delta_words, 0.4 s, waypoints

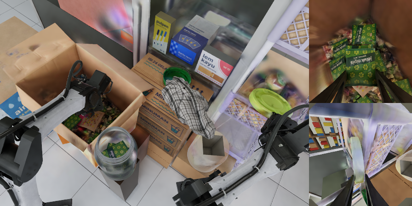R 455 624 330, 33 50 80, -24 86 -45, 23. L -213 789 436, -27 89 36, 92 13 37, 62. Camera 1297, 7 86 51, 100 -8 0

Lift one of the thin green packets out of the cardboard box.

R right 4 down 5 away 5 cw 1 tipleft 1 open 27 L right 60 up 135 near 30 tipaway 5 cw 35 tipright 2 close 4
